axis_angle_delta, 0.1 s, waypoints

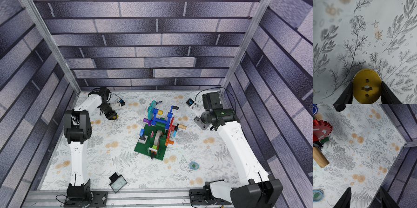R 316 -276 257, 55 -3 -83, 58 -71 41, 46. L 486 247 32, 10 -21 -97, -85 -52 2, 42. Camera -115 -36 903, 63 -1 -78, -2 -100 0

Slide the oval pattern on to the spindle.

right position: 0.0 0.0 0.0; rotation: -0.88 -0.13 -0.46 0.1; gripper: 4.7
left position: 0.3 0.0 1.9; rotation: -0.12 -0.99 -0.04 1.7; gripper: 0.0
